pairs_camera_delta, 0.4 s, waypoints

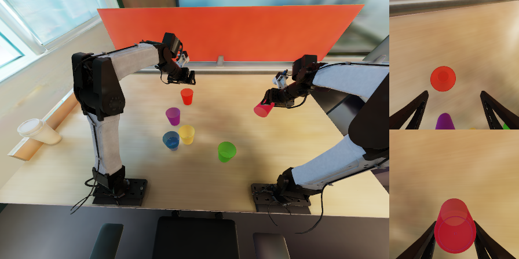R 361 -125 613, -11 15 98, 99 14 9, 60. L -45 -249 665, 41 12 90, 88 22 -43, 94. Camera 567, -2 -58 -82

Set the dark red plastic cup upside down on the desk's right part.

R: position x=+21 y=+18 z=+18 rotation rx=-1.7 ry=+5.5 rz=-5.2 grip=-6 | L: position x=-15 y=+20 z=+35 rotation rx=-0.2 ry=-8.9 rz=+6.1 grip=+1
